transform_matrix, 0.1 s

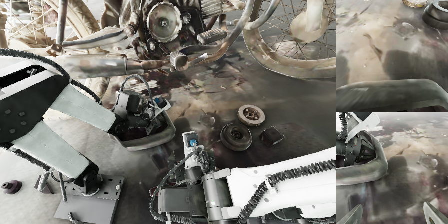R 110 -16 101, 84 23 -49, 27 -96 0, 84. L 262 72 40, 36 -75 -55, -89 -46 5, 0. Camera -76 0 550, 60 11 -79, 11 -99 -5
right matrix: 0.471 0.266 0.841 0.110 0.127 -0.964 0.234 -0.016 0.873 -0.003 -0.487 0.101; gripper: 0.084
left matrix: 0.287 -0.888 0.359 0.262 -0.475 -0.457 -0.752 0.072 0.832 0.045 -0.553 0.040; gripper: 0.000

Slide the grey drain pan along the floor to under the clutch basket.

right gripper: 0.085
left matrix: 0.216 -0.868 0.447 0.295 -0.402 -0.496 -0.769 0.029 0.890 -0.013 -0.457 0.069
